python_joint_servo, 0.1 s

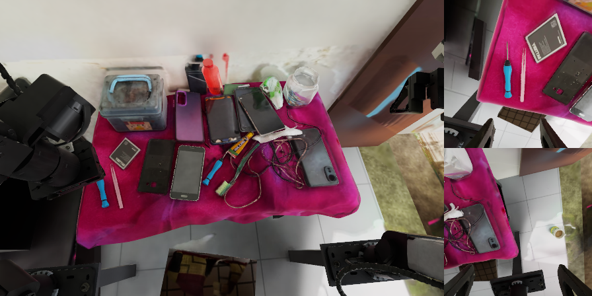R joints -11 77 80 -80 1 3, 251 -399 213, 22 -5 -97, -23 -97 0, 92. L joints -34 75 58 -68 -6 -54, 195 237 119, 13 4 -99, 35 -94 1, 49. Camera 46 1 558, 41 -6 -91, -8 -100 4
right.servo_j([-0.186, 1.342, 1.396, -1.397, 0.012, 0.044])
right.gripper.move(0.092)
left.servo_j([-0.602, 1.306, 1.012, -1.186, -0.105, -0.949])
left.gripper.move(0.049)

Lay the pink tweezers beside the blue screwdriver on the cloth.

right.gripper.move(0.093)
left.servo_j([-0.587, 1.297, 1.054, -1.276, -0.094, -0.900])
left.gripper.move(0.050)
